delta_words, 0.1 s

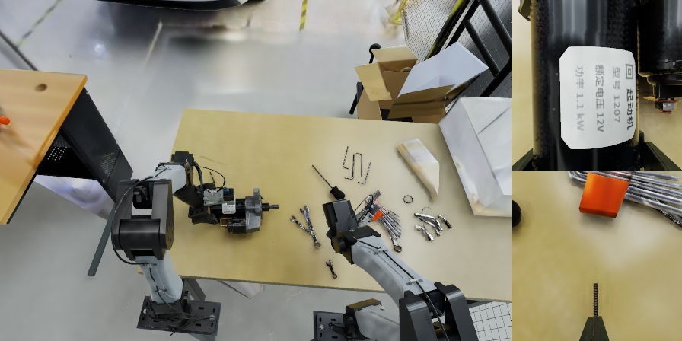R 289 859 335, 39 82 42, 73 0 -68, 3. L -118 888 424, 48 88 1, 1 0 -100, 73. Camera 918, 1 84 55, 100 -1 0

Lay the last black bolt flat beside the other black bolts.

R right 1 up 2 away 3 ccw 1 close 3 L right 1 down 6 near 2 tipaway 0 close 41
